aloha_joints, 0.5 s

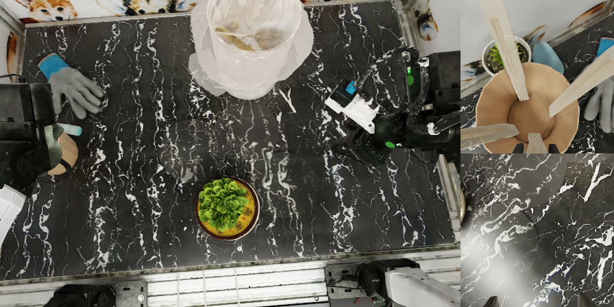R joints 1 80 74 -67 -24 -44, 291 -230 197, 23 40 -89, 77 -64 -9, 54. L joints -4 82 68 -48 -41 -50, 336 387 210, 40 63 -67, 83 -55 -2, 19. Camera 136 0 746, 24 -1 -97, -7 -100 -1
[-0.077, 1.429, 1.180, -0.831, -0.718, -0.873, 0.20, 0.012, 1.396, 1.291, -1.162, -0.414, -0.765, 0.59]

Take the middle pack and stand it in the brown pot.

[-0.078, 1.435, 1.163, -0.847, -0.720, -0.874, 0.00, 0.012, 1.396, 1.291, -1.162, -0.414, -0.765, 0.60]
